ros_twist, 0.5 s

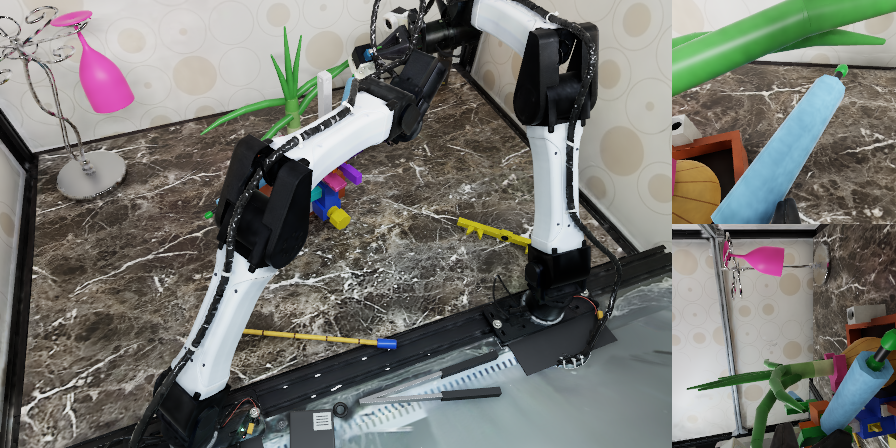R 480 -174 262, 16 97 -18, -3 -17 -98, 0. L 403 -107 198, 86 5 -51, 6 -100 0, 0. Camera -237 166 730, 59 -21 -78, -34 -94 0

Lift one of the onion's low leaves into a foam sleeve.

right_twist: {linear: {x: 0.000, y: 0.000, z: 0.000}, angular: {x: 0.00, y: 0.00, z: 0.00}}
right_gripper: {position: 0.000}
left_twist: {linear: {x: 0.000, y: 0.000, z: 0.001}, angular: {x: 0.00, y: 0.00, z: 0.00}}
left_gripper: {position: 0.000}
